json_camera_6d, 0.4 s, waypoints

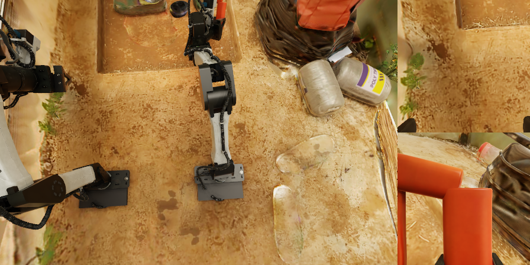R 88 -472 851, 56 -72 41, 82 40 -41, 36. L -425 -152 584, -5 -24 97, 100 -3 4, 94. Camera 853, 3 -25 -97
{"right": {"position": [0.088, -0.472, 0.851], "rotation": [-0.132, -0.560, -0.818, 0.819, 0.403, -0.409], "gripper": 0.036}, "left": {"position": [-0.425, -0.152, 0.584], "rotation": [-0.016, -0.969, -0.245, 0.999, -0.026, 0.041], "gripper": 0.094}}

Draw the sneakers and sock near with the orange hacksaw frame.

{"right": {"position": [0.075, -0.466, 0.871], "rotation": [-0.174, -0.532, -0.828, 0.803, 0.411, -0.433], "gripper": 0.000}, "left": {"position": [-0.425, -0.152, 0.584], "rotation": [-0.016, -0.969, -0.245, 0.999, -0.026, 0.041], "gripper": 0.094}}
